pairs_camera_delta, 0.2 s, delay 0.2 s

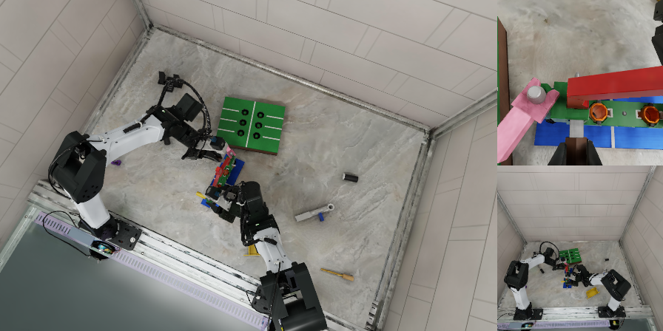R -112 99 937, -79 -23 57, -42 88 -23, 46. L -102 -26 960, 66 50 57, -39 87 -31, 15. Camera 1012, 0 -26 -97

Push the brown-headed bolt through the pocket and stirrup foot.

R: position x=+1 y=+0 z=+0 rotation rx=+0.0 ry=+0.2 rz=+0.0 grip=-46 | L: position x=+10 y=+4 z=-2 rotation rx=+0.9 ry=+0.3 rz=+0.2 grip=-15
